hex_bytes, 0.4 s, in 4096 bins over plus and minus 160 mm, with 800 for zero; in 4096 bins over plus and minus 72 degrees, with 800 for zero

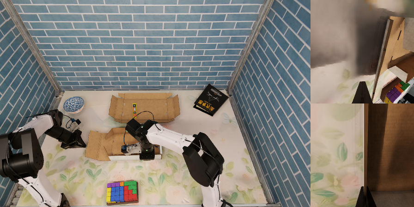R -36 836 368, -3 100 4, -3 -4 100, 2. L -357 842 422, 53 85 -1, 85 -53 8, 0. Camera 895, 0 77 64, 100 0 0

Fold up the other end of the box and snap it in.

800800800800800800FFF7FF91A90B7CF802801F4B
